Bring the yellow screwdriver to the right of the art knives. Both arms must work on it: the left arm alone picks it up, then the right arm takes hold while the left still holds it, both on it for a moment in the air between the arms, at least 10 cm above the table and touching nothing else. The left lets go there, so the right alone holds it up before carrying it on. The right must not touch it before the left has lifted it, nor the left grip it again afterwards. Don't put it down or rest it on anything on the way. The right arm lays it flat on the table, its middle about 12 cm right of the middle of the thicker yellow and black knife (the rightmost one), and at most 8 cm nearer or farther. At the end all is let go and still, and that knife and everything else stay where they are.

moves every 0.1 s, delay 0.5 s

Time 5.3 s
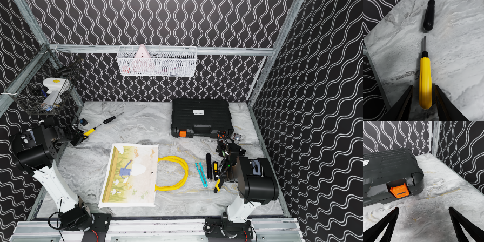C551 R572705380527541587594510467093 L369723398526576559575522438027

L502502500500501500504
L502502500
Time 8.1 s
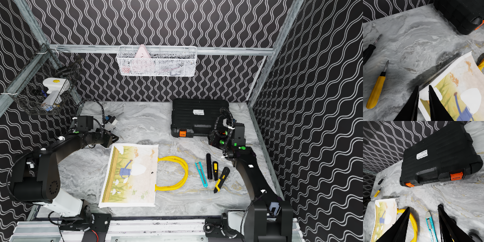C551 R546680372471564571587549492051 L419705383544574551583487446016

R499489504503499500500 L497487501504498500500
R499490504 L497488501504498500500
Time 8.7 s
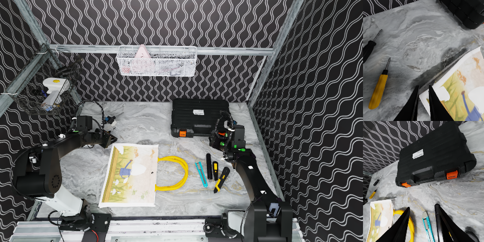C551 R546679373471563572587549492051 L421704382545574550582487445016

L498499503
L498500502
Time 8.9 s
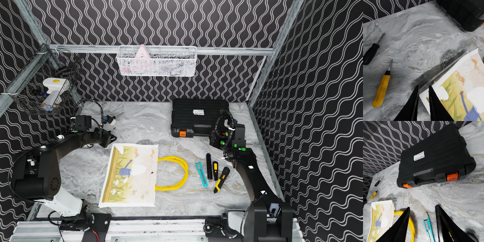C551 R546678373471562573587549493051 L421703382545573552583488445016

hold
hold
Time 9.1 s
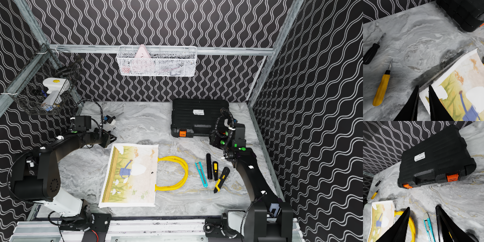C551 R546678373470562573587549493051 L421703382545573552583488445016

hold
hold
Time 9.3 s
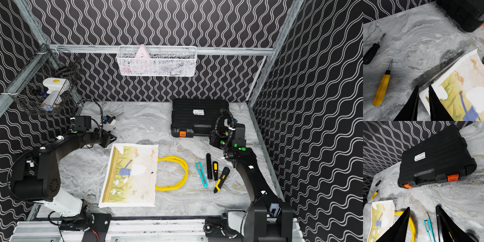C551 R546678373470562573587549494051 L421703382545573552583488445016

hold
L494502499499501501534
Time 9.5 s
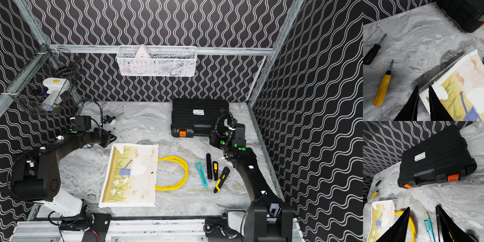C551 R546678373470562573587549494051 L421702382544573553583489446016

L488503499499501501534
L472506498499503503518
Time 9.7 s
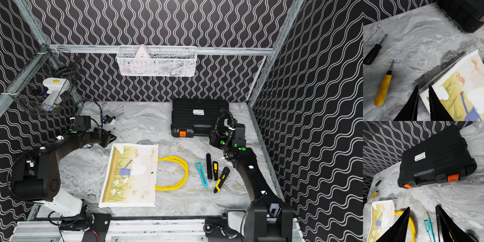C551 R546677373470562573587549494051 L421702382544572553583489446016

L462509496498506504500
L451515497497510505500
L448519498498513505500
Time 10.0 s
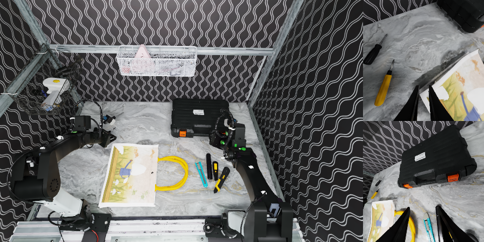C551 R546677373470562573587549494051 L420702382544572553583489446031

L456520499498514504500
L467520498498515503500
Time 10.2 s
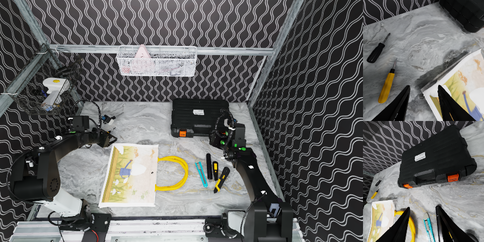C551 R546677373470562573587549494051 L416703382542573554585490448049

L483514498499514502500
L492510499500512501500
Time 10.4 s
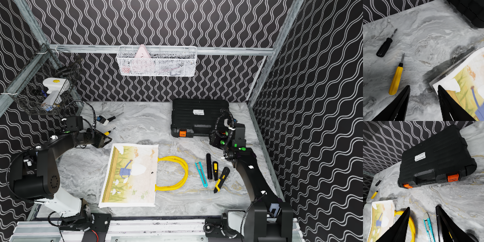C551 R546677373470562573587549494051 L409704382540574554585492448049

L500505498500509499500
L504502499500507498500
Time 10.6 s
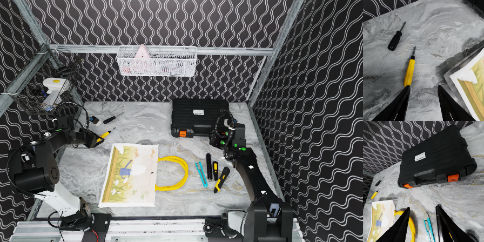C551 R546677373470562573587549494051 L395708383538577551584495447049

L506500499499505497500
L506500499499504496500
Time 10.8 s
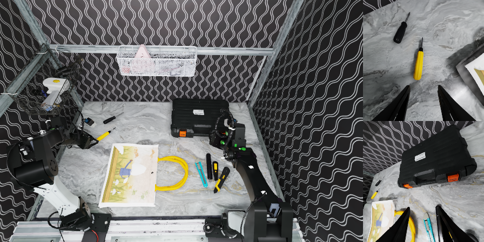C551 R546677373470562573587549494051 L389711383538579549582496443049

L506500500499503496500
L506500500499503496500
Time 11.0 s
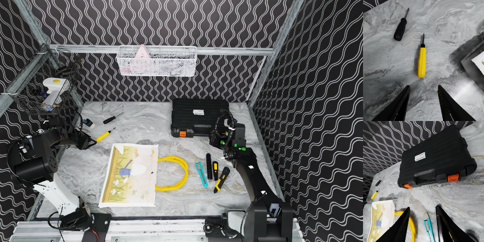C551 R546677373470562573587549494051 L388713383538579548580498440049

L505501500499502497500
L504501499
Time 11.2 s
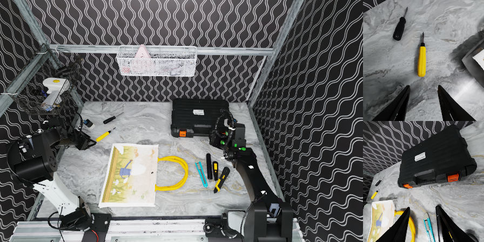C551 R546677373470562573587549494051 L388713383538579547579499439049

L503500499
hold
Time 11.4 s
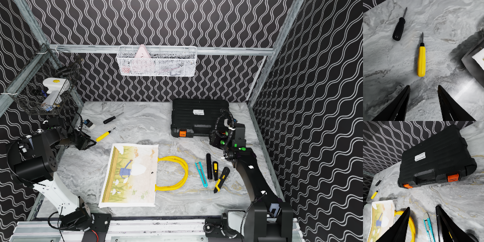C551 R546677373470562573587549494051 L388713383539579547578498438049

hold
hold
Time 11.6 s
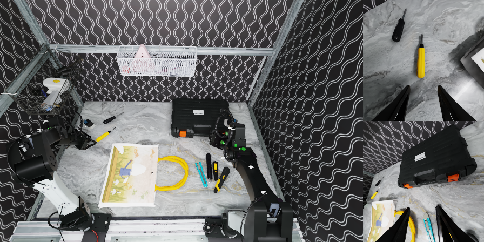C551 R546677373470562573587549494051 L388712383540578547578498437049

hold
L501507509
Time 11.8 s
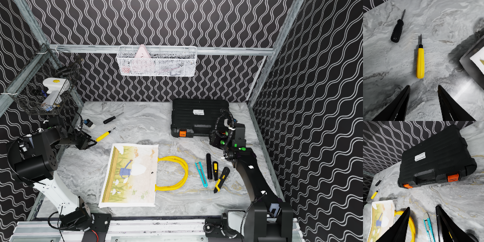C551 R546677373470562573587549494051 L389713383542578546577496437049

L502513516501501500500
L504519519
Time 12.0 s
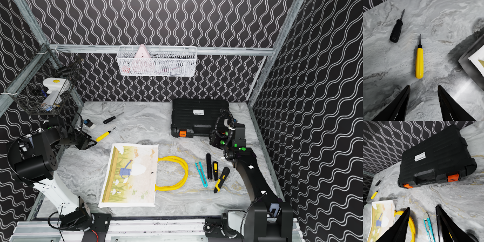C551 R546677373470562573587549494051 L389713383542578546577496437049

L506518518
L506513517
L502505514503499501500
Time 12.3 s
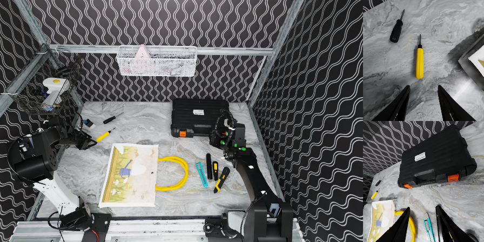C551 R546677373470562573587549494051 L389713383542578546577496437049

L501504513503498501500
L500504511
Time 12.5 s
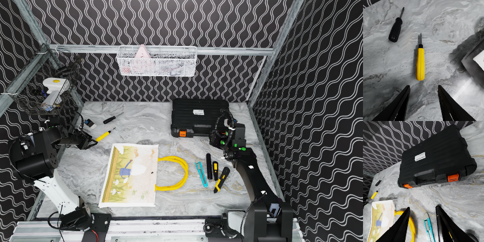C551 R546677373470562573587549494051 L389717385543579544576495436049

L502506510
L502507509
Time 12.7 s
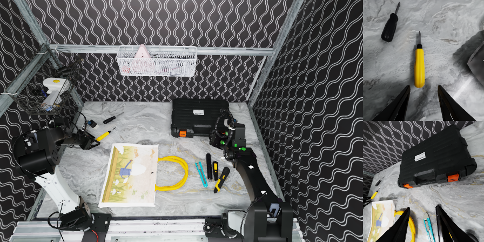C551 R546677373470562573587549494051 L391720386544578544576494435049

L502507509
L502507509
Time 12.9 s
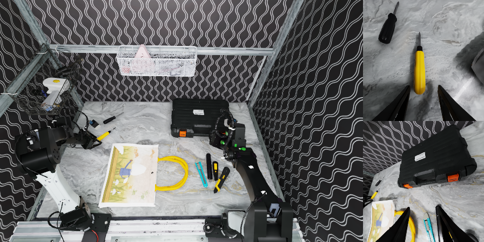C551 R546677373470562573587549494051 L392720388544578544576495435049

L501506508
L500504506
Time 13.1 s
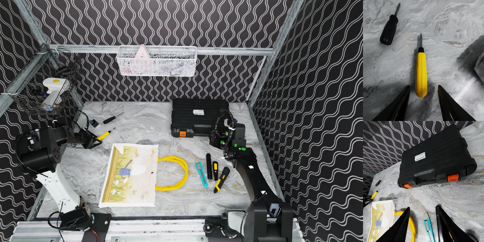C551 R546677373470562573587549494051 L392721389544578545576495435049

L498502505
L498502504
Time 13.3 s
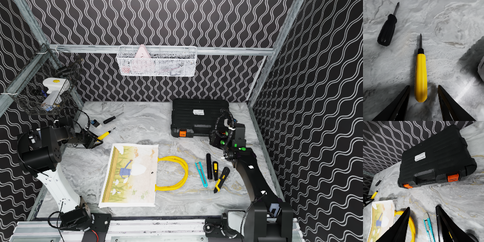C551 R546677373470562573587549494051 L393722390544578545576495435049

L498502503
L498502503
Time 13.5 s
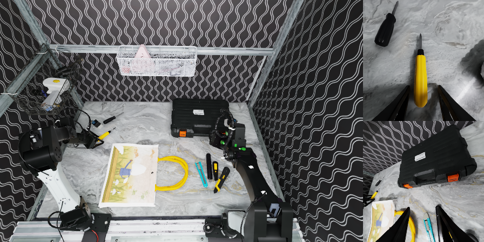C551 R546677373470562573587549494051 L394723391545577545575495435049

L498502502
L498502501
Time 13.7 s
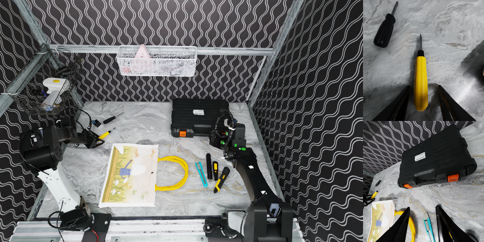C551 R546677373470562573587549494051 L394723391544577546576495435049

L498502500
hold
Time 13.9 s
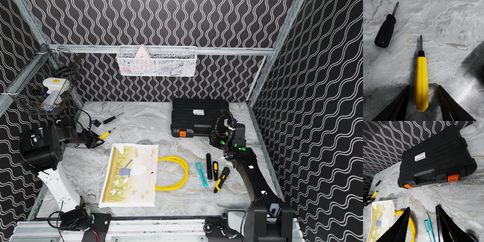C551 R546677373470562573587549494051 L394723391544577546576495435049

hold
hold
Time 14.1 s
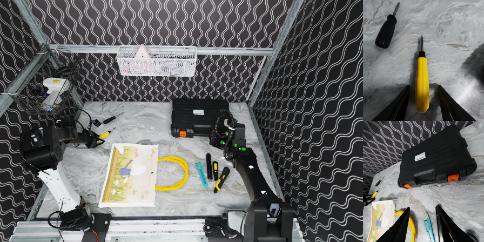C551 R546677373470562573587549494051 L393723392544577546576496435049

hold
hold
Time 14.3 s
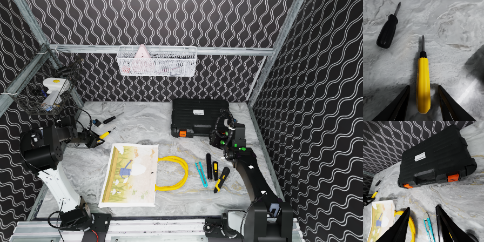C551 R546677373470562573587549494051 L393723392543577547577496436049

hold
hold
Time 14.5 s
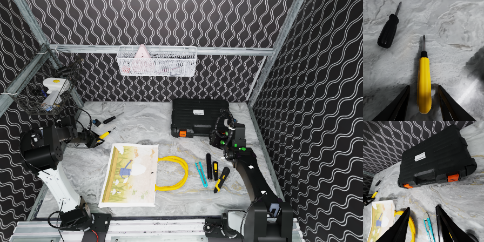C551 R546677373470562573587549494051 L393724392543577547577496436049

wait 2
L501501499499500500462
L501502499499500500462
L501502499499500500480
L501502499499500500491
L501502498499500500491
L501502499499500500491
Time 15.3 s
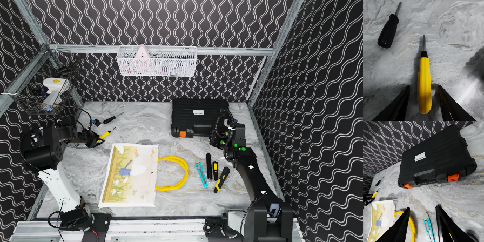C551 R546677373470562573587549494051 L393723392542577547577497436031

L501502499
L501502499
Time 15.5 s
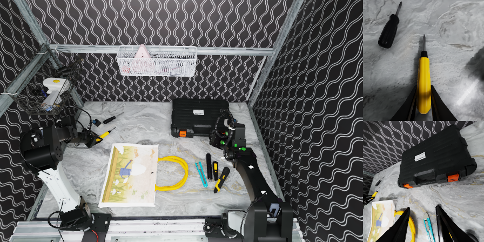C551 R546677373470562573587549494051 L393724392542577547577497436021

L501501499
L501502499
L501501499
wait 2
R496500499 L503498496
R493499499 L504494493
R484499499498499503500 L511486486
R476498498497497505500 L518477478
R469498498494494509500 L531465470498498496490
R465500497492492513500 L538453470499495492490
R463503496488489517500 L547444475499489484490
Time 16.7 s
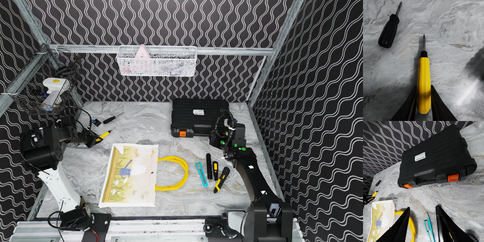C551 R546678373470562573587549494051 L393724392542577547577497436021

R460505493486487519500 L554440479498483478490
R460504492485486520500 L563444482495480472490
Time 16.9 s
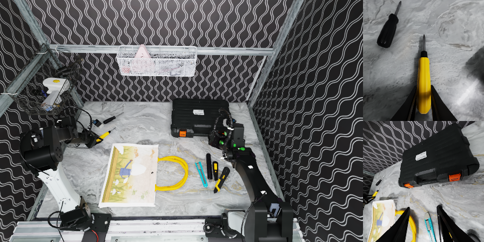C551 R542677373468562572586550495051 L395723389542579545577496436021

R459502491485484521500 L569447484493478468490
R459502491485484521500 L571449489494477467490
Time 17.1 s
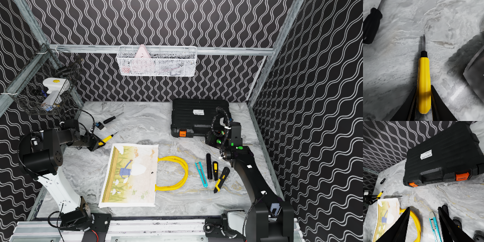C551 R538675374463561570584554498051 L402720382544580541577490437021

R459501490485483522500 L571448493495475466490
R459501489485483522500 L571448498496475467490
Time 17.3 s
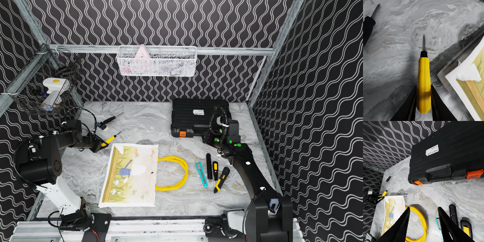C551 R534675374454562564580560499051 L411713378546578542580484442021

R459499488485483522500 L570448502497475469490
R459498489486483522500 L569450505498475471490
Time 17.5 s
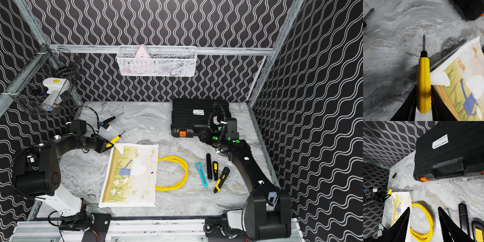C551 R529675374445561557574567500051 L423707373552575542582471451021

R459497488486483522500 L568452505498475471490
R460497489487485520500 L567454505500475473490
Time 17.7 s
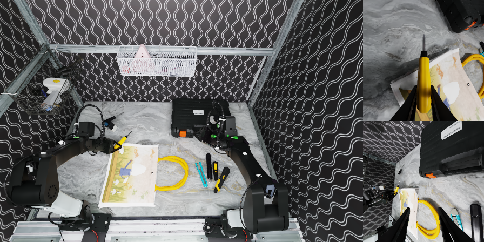C551 R524675374435558549567574500051 L436703369558570542581456461021

R462495491489486518500 L566454506501476474490
R465494493491488516500 L557458507503478477490
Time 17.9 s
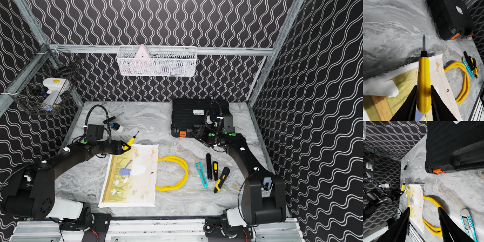C551 R519675374426554541559580500051 L449699366563565543578444471021

R469494495493490514500 L549462510503480479490
R476495496495493511500 L535460515506483482490
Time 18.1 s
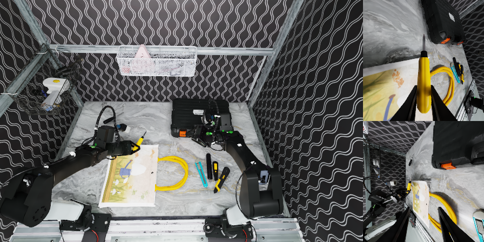C551 R514676373419549531551586498051 L462696363565562544574435481021

R481496497496494508500 L527458518508486484490
R487498498497496506500 L515459519509490486490
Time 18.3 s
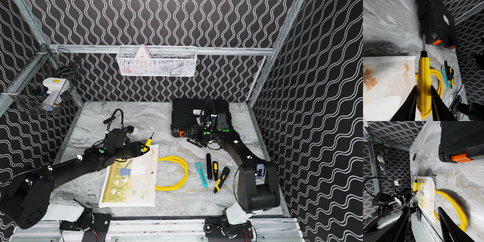C551 R509676372413544523544590496051 L474693360567557547569428489021

R491500498498497504500 L509461518509493488490
R494502498498498503500 L506464516509495490490
